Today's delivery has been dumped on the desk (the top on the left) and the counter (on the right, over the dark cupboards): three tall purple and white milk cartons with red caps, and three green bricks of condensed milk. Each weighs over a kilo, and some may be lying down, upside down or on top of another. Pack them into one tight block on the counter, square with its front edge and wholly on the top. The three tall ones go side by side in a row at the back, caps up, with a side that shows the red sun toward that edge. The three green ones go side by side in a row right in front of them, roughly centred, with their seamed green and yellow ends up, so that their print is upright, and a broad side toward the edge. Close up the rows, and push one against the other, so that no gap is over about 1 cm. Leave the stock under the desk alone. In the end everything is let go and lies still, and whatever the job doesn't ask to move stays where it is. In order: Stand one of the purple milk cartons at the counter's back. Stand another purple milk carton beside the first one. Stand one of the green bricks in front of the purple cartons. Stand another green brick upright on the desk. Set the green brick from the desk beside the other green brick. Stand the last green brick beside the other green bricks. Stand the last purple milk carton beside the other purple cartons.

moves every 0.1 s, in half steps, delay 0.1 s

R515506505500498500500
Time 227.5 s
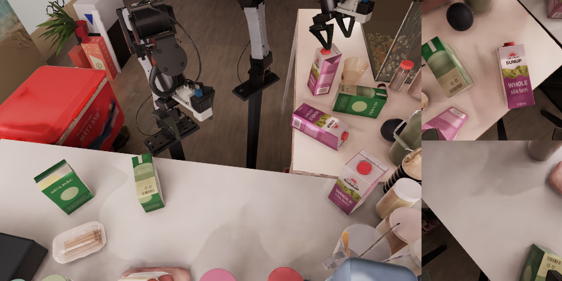C550 R481617358530589466423501436092 L587617436529587459421498438093

R527514508498494499500
R553522506495494496500
R570522505491496492500
R560516507491500492500
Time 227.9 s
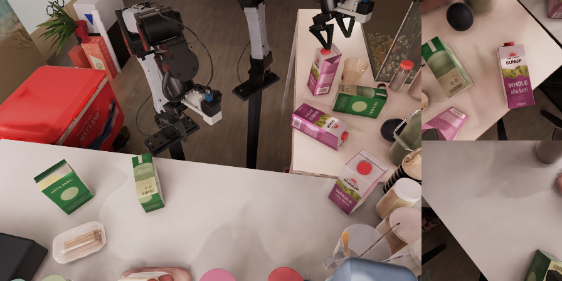C550 R487621358531589467427501432092 L587617436529587459421498438093

R557512504488506490500
R562510498484508488500
R571512498483508486500
R571518498485510487500
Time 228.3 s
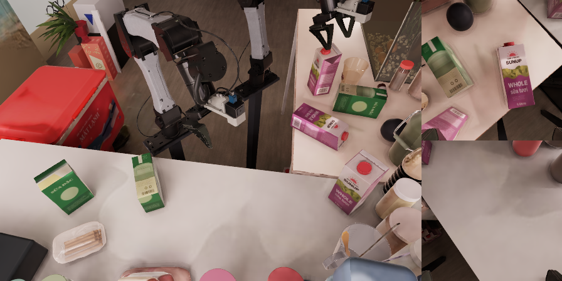C550 R500625357537585462429500430092 L587617436529587459421498438093

R569518497485512487500
R571520495485512487500
R544514496491512492500
R544520496490512494500
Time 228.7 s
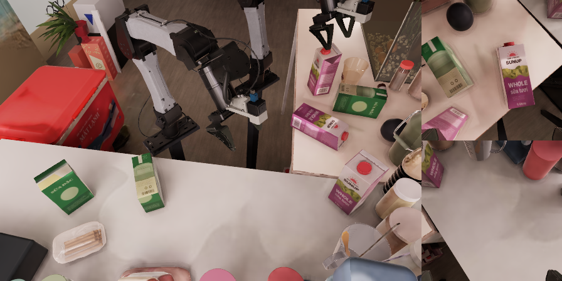C550 R513629357542578454428499431092 L587617436529587459421498438093

R558520492487510491500
R573528495485508490500
R546526495491508495500
R545526497490510494500
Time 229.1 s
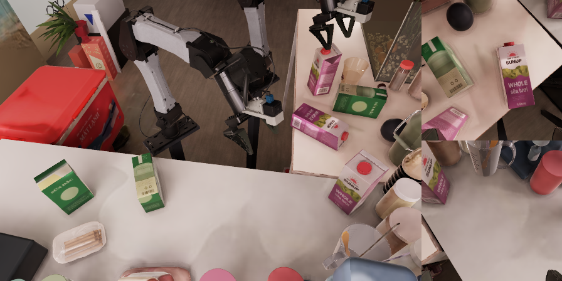C550 R524634357545572448427497432092 L587617436529587460421498438093

R556520496485510490500
R572526499484508488500
R545528500491508495500
R544526498490510494500
